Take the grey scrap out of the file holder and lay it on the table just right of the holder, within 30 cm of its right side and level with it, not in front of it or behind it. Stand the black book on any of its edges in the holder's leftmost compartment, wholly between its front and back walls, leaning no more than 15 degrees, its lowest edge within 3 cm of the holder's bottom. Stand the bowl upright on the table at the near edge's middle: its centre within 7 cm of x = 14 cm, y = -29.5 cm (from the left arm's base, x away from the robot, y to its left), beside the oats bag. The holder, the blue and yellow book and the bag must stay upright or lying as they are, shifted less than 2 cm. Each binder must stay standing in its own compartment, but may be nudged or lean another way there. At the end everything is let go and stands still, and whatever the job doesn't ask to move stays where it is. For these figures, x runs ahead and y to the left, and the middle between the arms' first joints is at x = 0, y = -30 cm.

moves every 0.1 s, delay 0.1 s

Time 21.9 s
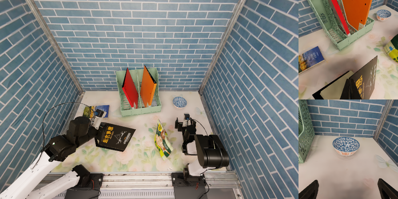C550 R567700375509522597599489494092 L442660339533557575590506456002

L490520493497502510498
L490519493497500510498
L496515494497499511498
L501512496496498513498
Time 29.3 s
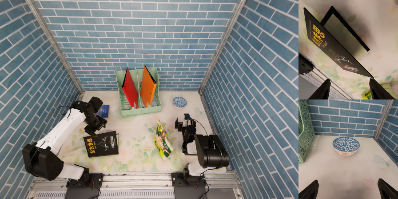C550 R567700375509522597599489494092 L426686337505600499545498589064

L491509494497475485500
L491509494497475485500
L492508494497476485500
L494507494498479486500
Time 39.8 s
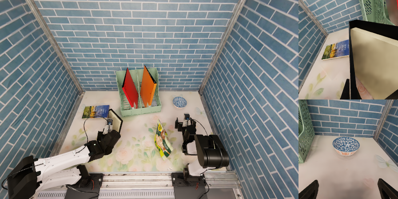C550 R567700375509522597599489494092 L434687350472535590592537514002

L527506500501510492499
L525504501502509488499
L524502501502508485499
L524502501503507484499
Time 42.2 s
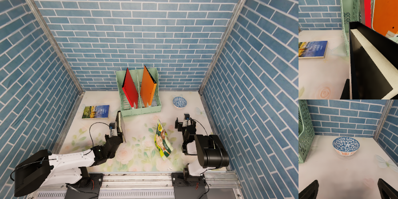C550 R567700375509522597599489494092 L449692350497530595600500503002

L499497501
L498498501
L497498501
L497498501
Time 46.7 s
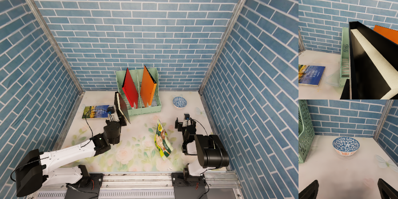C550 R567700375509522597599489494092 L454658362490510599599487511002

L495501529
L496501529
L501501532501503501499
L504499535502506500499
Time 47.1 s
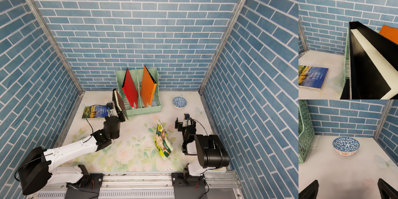C550 R567700375509522597599489494092 L450659369485511598598489517002

L507496530502506499499
L504495533503505499499
L505493535503506499499
L506493530503506499499
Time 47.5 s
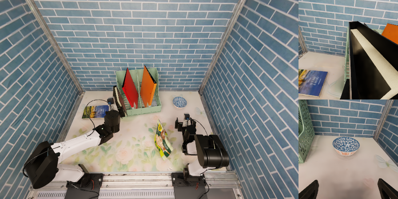C550 R567700375509522597599489494092 L449661379485513598598490516002

L504493534503505499499
L504493536503505499499
L505493531504505499499
L503494533504505499499
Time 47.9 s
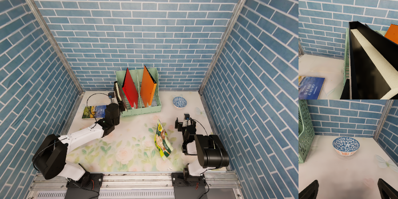C550 R567700375509522597599489494092 L447661390486514598598490516002

L504493536504506499499
L505491531504505499499
L505495530504505499499
L505500527503505500499
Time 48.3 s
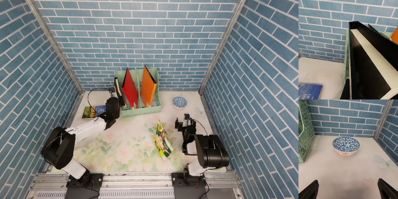C550 R567700375509522597599489494092 L445662400486514598598491516002

L506511525502505500499
L507521520500505501499
L508528514499505501499
L509529511499505501499
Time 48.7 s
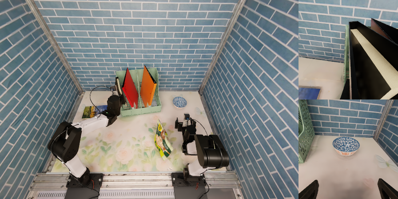C550 R567700375509522597599489494092 L445669406486517598599492515002

L508529510499505501499
L507528509499504501499
L506528508499504501499
L505525507499503502499
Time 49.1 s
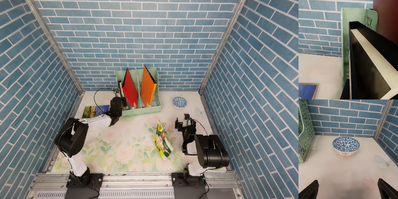C550 R567700375509522597599489494092 L447679409488523597599495513002

L505520505500503501499
L505515505501503501499
L504511504502503500499
L504509504502503500499
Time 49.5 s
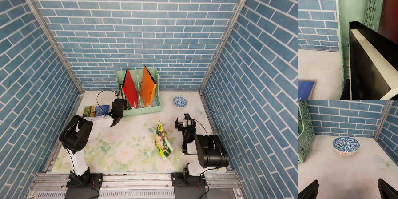C550 R567700375509522597599489494092 L447687410488526596599498513002

L504506504502503500499
L503506504502503500499
L503507504
L503508504502502500499
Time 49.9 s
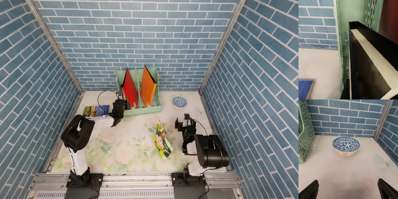C550 R567700375509522597599489494092 L448690411488527595599499512002

L504508504
L504505503
L503502503502502500499
L503502502
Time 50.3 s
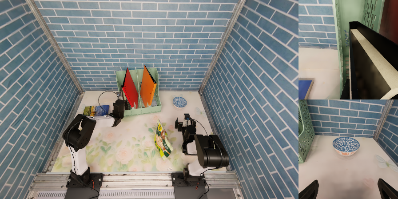C550 R567700375509522597599489494092 L448691411488527595599499512002

L503502502
L503502502
L503502502
L503502502
L503502501
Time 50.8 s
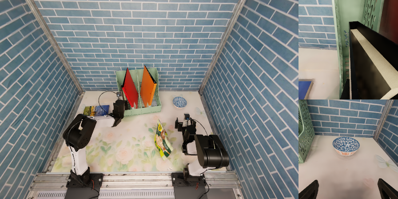C550 R567700375509522597599489494092 L448691412489526596599499512002

L502503500
L501503500
L500503499
L500503499
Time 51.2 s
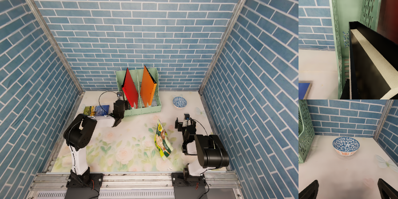C550 R567700375509522597599489494092 L449691412490525596599499511002

L499503499
L499503499
L499503499
L499503499
L499503499
L499503499
L499503499
L499503499
L499503499
L499503499
L499503499
L499503499
L500503499
L500502499499500500514
L500502499499500500508
L500503499
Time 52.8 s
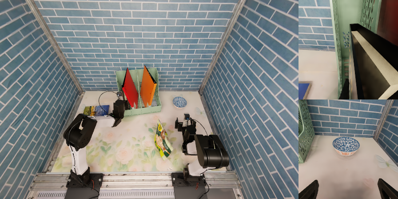C550 R567700375509522597599489494092 L449690412490524597599497511008

L499508497496501502500
L499510497495501503500
L499510497495500503500
L499509497496500503500
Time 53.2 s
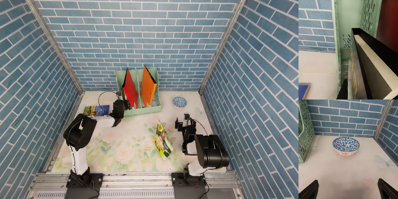C550 R567700375509522597599489494092 L448690413490523597599496511009

L499507497497500503500
L500504498
L501501490
L502498482
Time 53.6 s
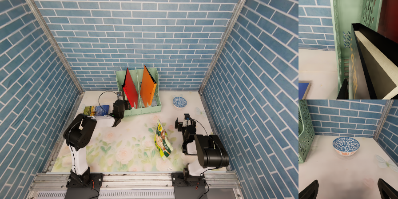C550 R567700375509522597599489494092 L448692412490526596599498511009

L502493475
L502483472
L503476466503499499500
L502474462504498498500
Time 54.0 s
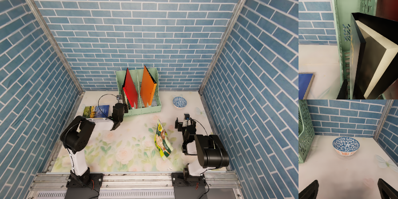C550 R567700375509522597599489494092 L449693404491529595600501509009

L498473459503499498500
L494473460502500498500
L492479473
L486479478501502499500
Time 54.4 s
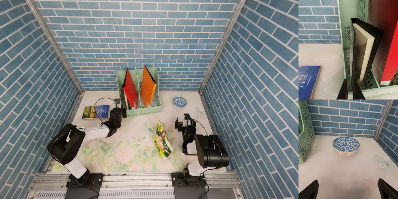C550 R567700375509522597599489494092 L448687391492528596600500508009

L481481479499504500500
L479482477498506501500
L476476478498508501500
L477478478497509501500
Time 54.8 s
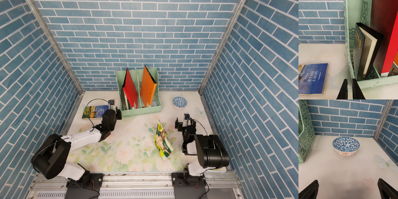C550 R567700375509522597599489494092 L442680384495528596600499505009

L479484478496510502500
L488492484496509502500
L493496486496509503500
L494499488496509503500
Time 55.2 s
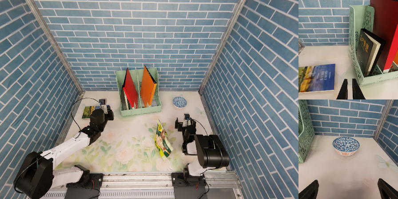C550 R567700375509522597599489494092 L433673378500529596600499500009

L492496488497507502500
L493491489498506501500
L496492491499506501500
L497493493499505501500
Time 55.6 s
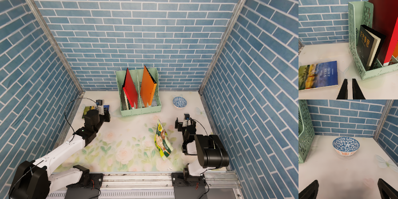C550 R567700375509522597599489494092 L430673375505534594600501494009

L497492494500505501500
L497491494500504500500
L497489495501504500500
L498489496501504500500
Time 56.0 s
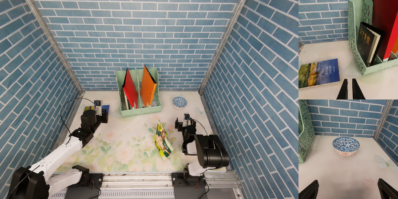C550 R567700375509522597599489494092 L428673373507536593600502492009

L500490498502503500500
L502490500503503500500
L503489501503502500500
L502489501503501499500
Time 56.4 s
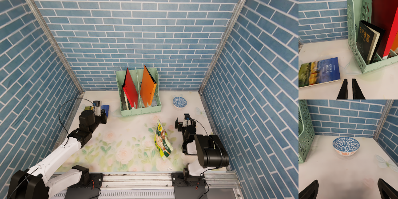C550 R567700375509522597599489494092 L427673372509537592599502490009

L501488501504501499500
L501488502504501499500
L501489502503500499500
L501492502
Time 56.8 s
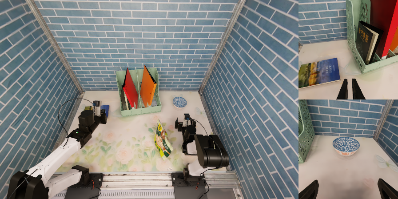C550 R567700375509522597599489494092 L428672371510537593599502489009

L501492502
L501494502
L501496502
L500497501
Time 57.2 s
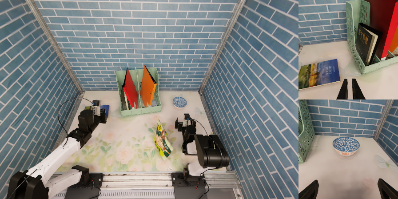C550 R567700375509522597599489494092 L428671372510535593599502489009

hold
hold
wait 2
R498501508494496496493
R497501515489491493493
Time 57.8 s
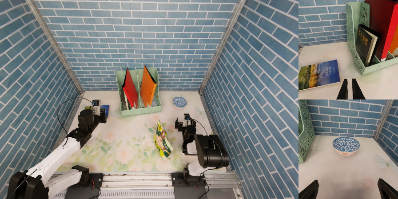C550 R567700375509522597599488494090 L428670372510535593599501489009

R495500522484487490490
R494503522481485488494
R491514519476484487491
R490521515473483487493
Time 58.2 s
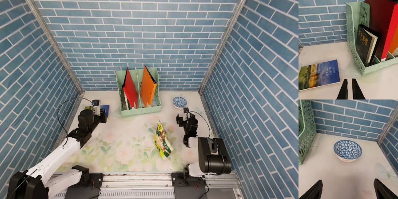C550 R566695385501532595597478507077 L428670372510535593599501489009

R490521514473483487490
R491522513473483487493
R491525511472483487490
R492524510472483487493
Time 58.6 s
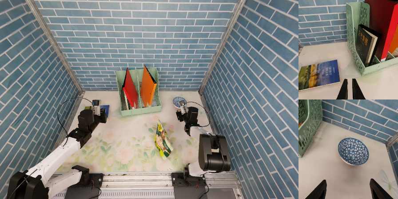C550 R564695392494548587592469523065 L428670372510535593599501489009

R493522509472483487490
R492520509473483487493
R493519500479487491500
R494519497480488492494
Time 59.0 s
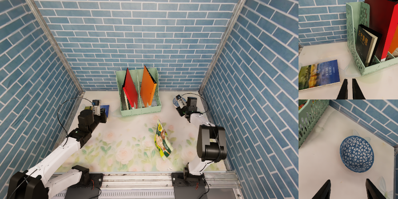C550 R564696400491566575583464542054 L428670372510535593599501489009

R492519496480488493494
R492514502482488493500
R493511499486491495500
R494511495487492496493
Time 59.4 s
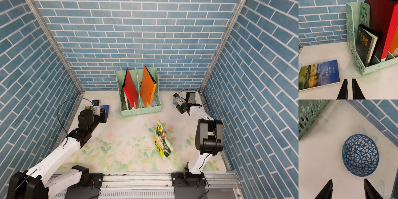C550 R563698403490576564576464554048 L428670372510535593599501489009

R495512496487493496493
R495510500488493495500
R495509501488493495500
R495509499487493494500
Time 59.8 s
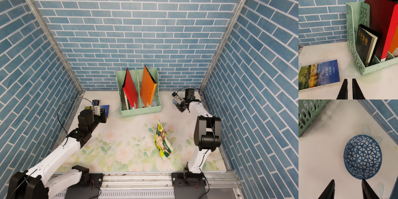C550 R562699405489581557571466561042 L428670372510535593599501489009

R496509497489494495500
R497510493491496497500
R498510490493497498500
R498509492494498499500
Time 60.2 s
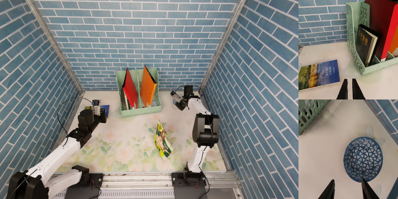C550 R561699406490585552567467566042 L428670372510535593599501489009

R498507494495499499500
R498507495495499500500
R498505496497499500500
R499503498
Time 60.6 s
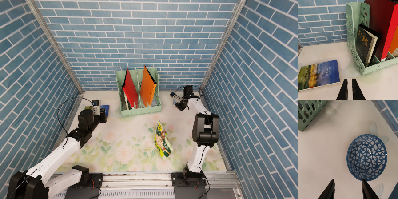C550 R561701405490587549567469568042 L428670372510535593599501489009

hold
hold
hold
R497509506
R495517513
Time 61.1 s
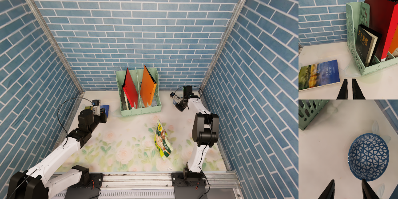C550 R561702405490587548566469569042 L428670372510535593599501489009

R494523518
R495520520
R497511518503501500500
R499504518504502500500
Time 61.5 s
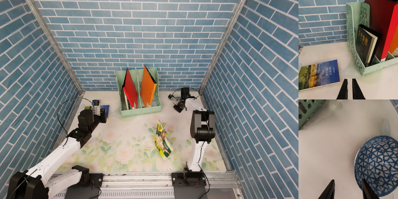C550 R559710407489589544565472571042 L428670372510535593599501489009

R500502517505502500500
R500504515504502500500
R501504511503502500500
R500504511503502500500
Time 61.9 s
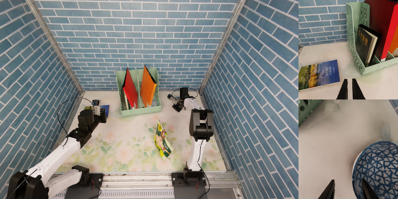C550 R558713410489588546564471571042 L428670372510535593599501489009

R501503511503502500500
R500503512503502500500
R501504512503502500500
R501502510503502501500
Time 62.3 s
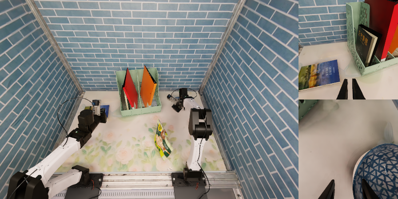C550 R558715411490588546564471571042 L428670372510535593599501489009

R501500508503502501500
R501497507503502501500
R501497507503502501500
R501497506502502501500
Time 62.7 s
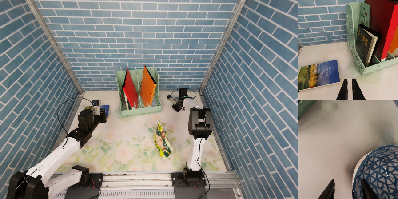C550 R558716412490588546564471571042 L428670372510535593599501489009

R501498506502502501500
R501498505
R501499503
hold
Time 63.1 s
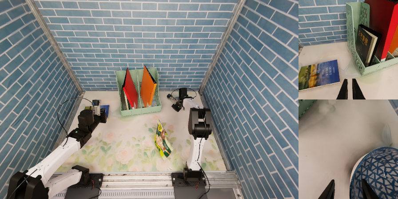C550 R558715413490587548565470569042 L428670372510535593599501489009

hold
hold
hold
R501500500500500500494
R501500500500500500494
